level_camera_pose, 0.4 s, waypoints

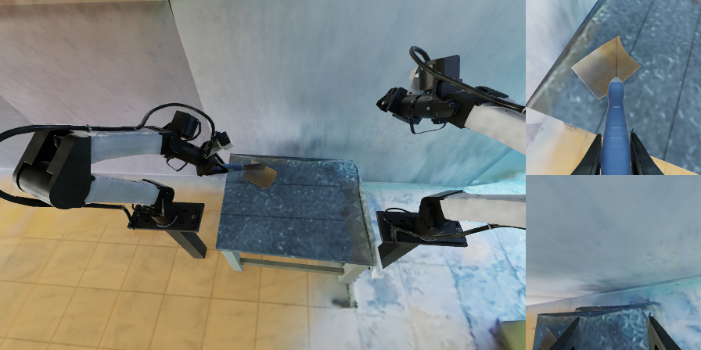R 351 481 569, -13 63 76, 90 40 -18, 58. L -165 632 475, 64 76 12, 30 -11 -95, 23. Camera 1077, -4 82 57, 100 5 0
R588620392487563576590540482058 L459658369564576512530489405023

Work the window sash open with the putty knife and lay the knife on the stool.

L482668344567562460491453412000
